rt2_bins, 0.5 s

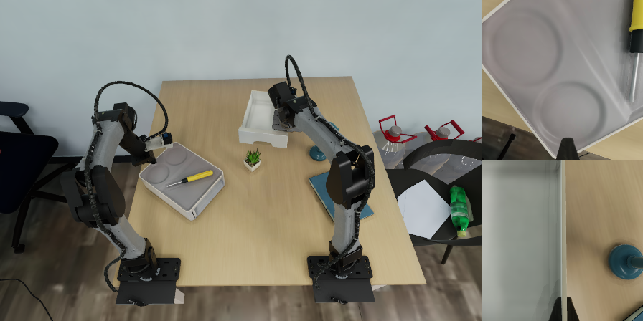R 461 -171 188, 53 -15 -83, -21 -98 4, 3. L 332 314 158, 10 -23 -97, -94 -35 -2, 0. Camera -195 -15 930, 56 2 -83, -1 -100 -3

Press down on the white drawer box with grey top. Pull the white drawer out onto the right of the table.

0 140 112 84 126 129 98 255 128 128 128 128 127 129 255
